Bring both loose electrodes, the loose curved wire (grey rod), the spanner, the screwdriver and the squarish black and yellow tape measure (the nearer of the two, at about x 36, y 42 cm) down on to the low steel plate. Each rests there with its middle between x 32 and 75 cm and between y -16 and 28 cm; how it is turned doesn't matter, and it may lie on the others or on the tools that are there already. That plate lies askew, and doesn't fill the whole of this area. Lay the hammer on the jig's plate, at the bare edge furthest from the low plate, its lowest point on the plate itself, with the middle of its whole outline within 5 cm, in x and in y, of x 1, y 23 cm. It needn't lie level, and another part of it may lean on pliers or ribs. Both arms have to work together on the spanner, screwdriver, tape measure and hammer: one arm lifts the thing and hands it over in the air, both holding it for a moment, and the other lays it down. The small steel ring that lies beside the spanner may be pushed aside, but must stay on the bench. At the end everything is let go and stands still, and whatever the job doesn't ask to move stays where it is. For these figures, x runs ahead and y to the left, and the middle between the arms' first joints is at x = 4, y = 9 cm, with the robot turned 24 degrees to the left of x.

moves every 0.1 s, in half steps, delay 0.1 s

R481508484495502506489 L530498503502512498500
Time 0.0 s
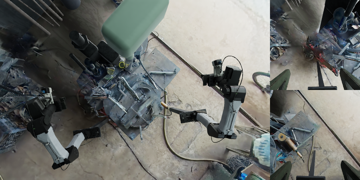C587 R618744289490589545598502518092 L388742250492588547599500516093

R461518468491504511489 L560494503506524497500
R429530437484508523483 L608488504511542493494
R405530415481512532488 L644478501517556490494
R389532399478518540483 L669468499523566486494
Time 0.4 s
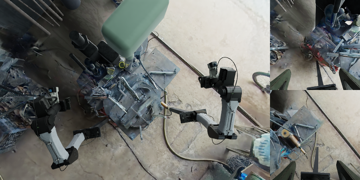C587 R609750281485592536598509517071 L402743251503587548600498497087

R377536394474524546488 L679468496522570484500
R373540392469526549483 L682472491520572484495
R373538394467530551488 L684476489518572484500
R373534394463532551483 L682480485517570486495
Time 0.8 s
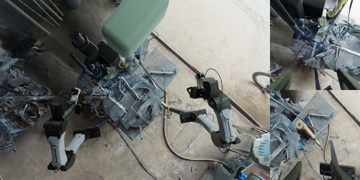C587 R589758264468592525595530511049 L433739251529581551589496456082

R376534390459534550488 L680480482517570488500
R387530399458534546487 L666490485513566491500
R402528407456534540493 L654496488511562495500
R425520425461532533500 L623490491512552495500
